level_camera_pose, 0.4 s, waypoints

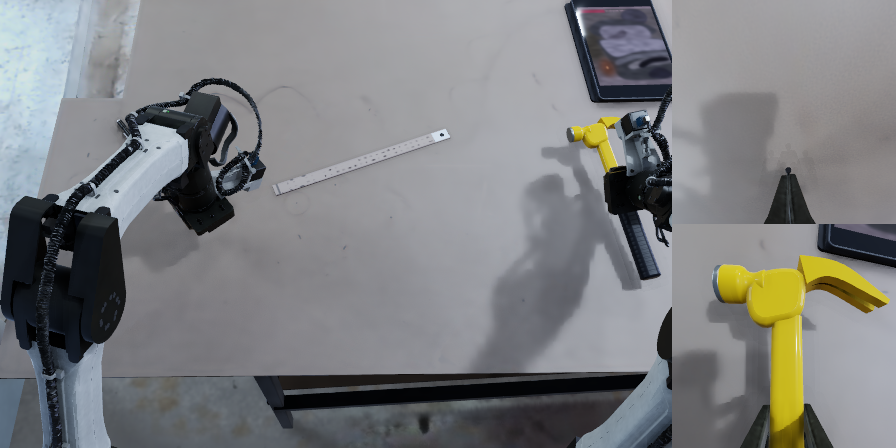R 472 815 480, 0 77 64, 98 -13 16, 22. L -196 844 407, -3 100 -3, 63 0 -78, 0. Camera 874, 1 90 44, 100 -2 0
R618704370500577564598487516022 L451711352497600497563500422000

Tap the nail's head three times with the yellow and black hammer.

R618711367492582556599500514000 L450713350493600494561499421000
